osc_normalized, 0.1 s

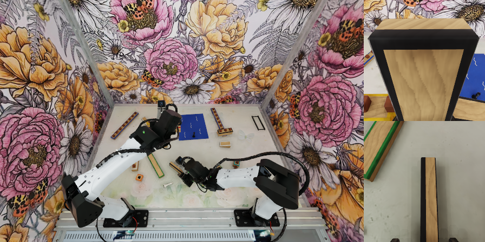R 208 43 36, 44 55 -71, 78 -62 1, 43. L 340 131 309, 86 8 -50, 9 -100 -1, 31. Camera -124 54 866, 64 -1 -77, -1 -100 1

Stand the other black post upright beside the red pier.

[0.000, 0.000, 0.000, 0.000, 0.000, 0.000, 0.09, 0.000, 0.000, 0.000, 0.000, 0.000, 0.000, 1.00]
